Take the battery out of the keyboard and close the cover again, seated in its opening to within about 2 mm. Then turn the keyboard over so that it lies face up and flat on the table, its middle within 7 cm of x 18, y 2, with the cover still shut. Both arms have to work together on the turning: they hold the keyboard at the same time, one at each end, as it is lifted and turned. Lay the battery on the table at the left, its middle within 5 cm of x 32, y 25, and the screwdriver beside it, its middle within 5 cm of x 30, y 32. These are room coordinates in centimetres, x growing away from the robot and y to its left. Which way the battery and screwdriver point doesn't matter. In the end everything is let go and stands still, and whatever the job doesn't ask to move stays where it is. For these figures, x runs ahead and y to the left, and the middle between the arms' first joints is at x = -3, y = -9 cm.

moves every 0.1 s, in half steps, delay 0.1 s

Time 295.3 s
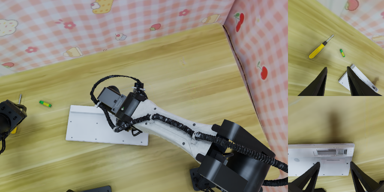C577 R494685269500600500600500492073 L404661274492591540571477566047

R494510499
R496502501
R496502501
R496502501
hold
R498502500500498500495
R498502500500498500495
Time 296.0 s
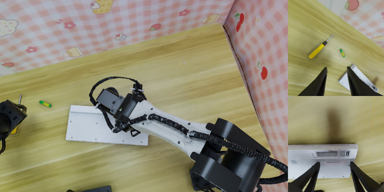C577 R493686268500600500600500493072 L404661274492591540571477566047

R500502500500500500495
R502502500500500500495
R502502500500500500495
R502502498500500500495
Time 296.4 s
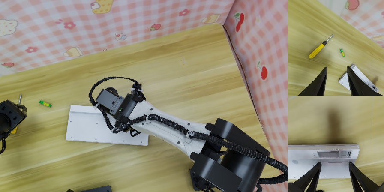C577 R493686269500600500600500493066 L405662274492591540571477566047

R502502498498500500495
R504502499498500498495
R504502499498500498495
R504502501500500498495
